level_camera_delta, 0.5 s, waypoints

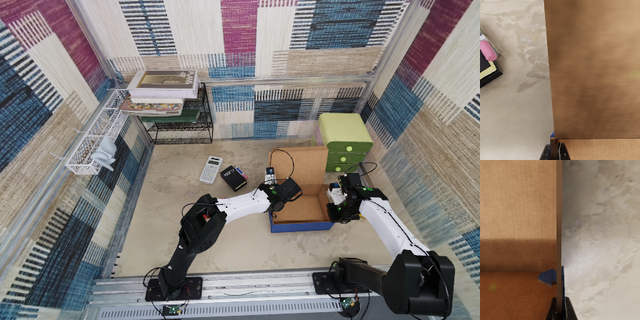R 356 791 334, -2 99 16, 100 1 4, 5. L 104 792 455, -3 74 67, 100 0 4, 5. Camera 883, -2 78 63, 100 3 0

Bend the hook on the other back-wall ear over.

R500486499500500500517 L498501499500500501495
